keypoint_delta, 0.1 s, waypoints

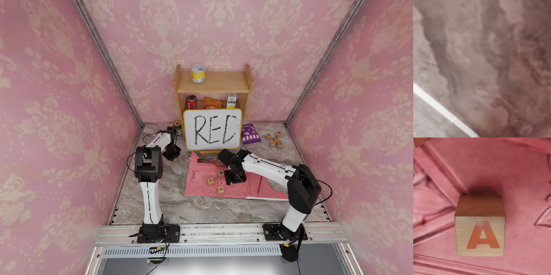R 138 808 325, 1 100 0, 99 0 17, 53. L -219 876 507, 1 100 -1, 67 1 74, 28. Camera 894, -1 79 62, 100 1 0

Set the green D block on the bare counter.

R492521517496501500505501501 L499490493517500522483501484
